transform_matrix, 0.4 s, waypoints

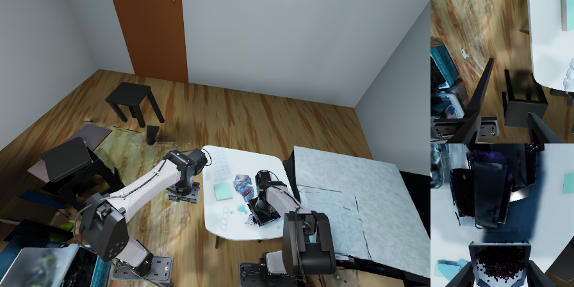R 206 -208 34, -1 0 -100, -91 -42 1, 54. L 214 90 151, -1 1 -100, -9 -100 0, 54. Camera -122 -19 881, 65 1 -76, 5 -100 3
right matrix: 0.423 -0.906 -0.010 0.206 -0.906 -0.423 0.005 -0.208 -0.008 0.007 -1.000 0.034; gripper: 0.054
left matrix: 0.996 -0.088 -0.008 0.214 -0.087 -0.996 0.005 0.090 -0.009 -0.004 -1.000 0.151; gripper: 0.054

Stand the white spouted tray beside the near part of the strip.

right matrix: 0.419 -0.908 -0.013 0.202 -0.908 -0.419 0.005 -0.204 -0.010 0.010 -1.000 0.033; gripper: 0.051
left matrix: 0.996 -0.088 -0.010 0.213 -0.088 -0.996 0.006 0.090 -0.011 -0.005 -1.000 0.151; gripper: 0.055
